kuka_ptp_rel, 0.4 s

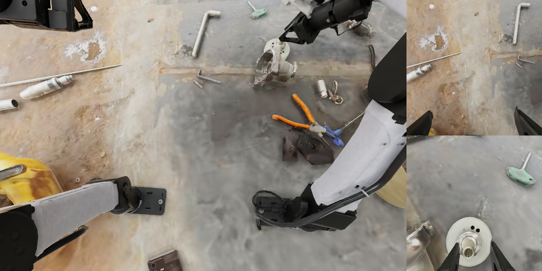R joints -8 130 106 -50 -32 -63, 507 -197 82, 32 51 -80, 86 -51 3, 34. L joints 11 80 105 -87 5 12, 278 263 309, 47 1 -88, -1 -100 -2, 92. Camera 43 12 528, 28 3 -96, 7 -100 -1

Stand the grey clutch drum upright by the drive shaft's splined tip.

R: PTP_REL {A1 0.05, A2 0.19, A3 0.02, A4 0.18, A5 -0.14, A6 0.27}
R: GRIP(0.0)
